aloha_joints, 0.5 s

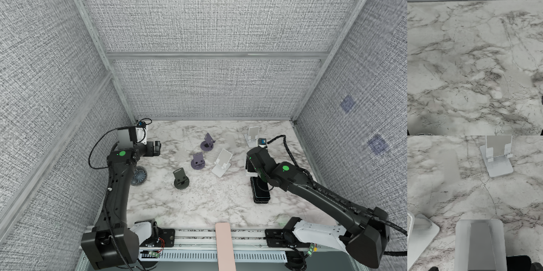R joints 41 67 56 -40 32 34, 289 -169 196, 75 -6 -66, -8 -100 0, 64. L joints 9 68 66 -43 9 8, 338 329 247, 73 -5 -68, -6 -100 1, 98. Camera -127 67 876, 64 1 -77, 0 -100 -1
[0.156, 1.178, 1.158, -0.746, 0.157, 0.137, 0.99, 0.719, 1.172, 0.974, -0.694, 0.553, 0.599, 0.65]

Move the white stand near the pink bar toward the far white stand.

[0.156, 1.178, 1.158, -0.746, 0.157, 0.137, 1.00, 0.505, 1.614, 1.374, -0.488, 0.337, 0.344, 0.24]
